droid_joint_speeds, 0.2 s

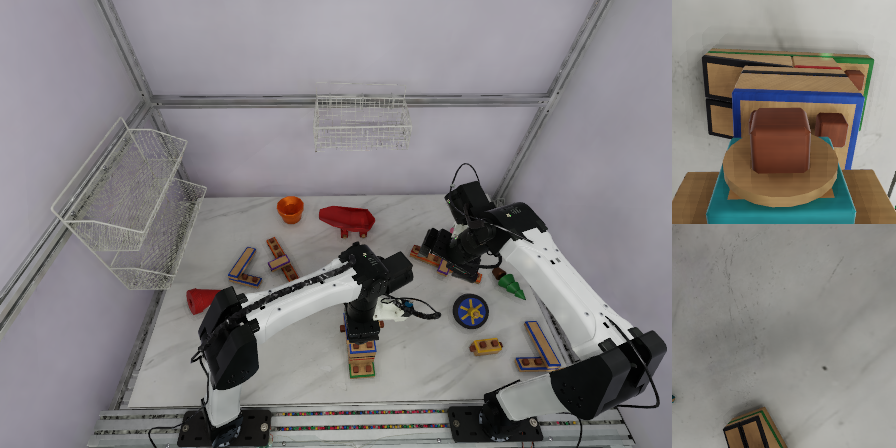R joints 19 84 88 -74 -5 48, 292 -187 239, 29 19 -94, -41 -86 -30, 87. L joints -60 107 99 -82 -1 23, 176 3 154, 0 1 -100, -99 -11 -1, 63. Camera -127 62 878, 65 -1 -76, -2 -100 0

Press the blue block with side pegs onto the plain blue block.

[-0.01, 0.00, 0.00, -0.01, 0.00, -0.01, 0.07, -0.03, 0.03, -0.07, 0.09, 0.00, 0.03, 0.77]
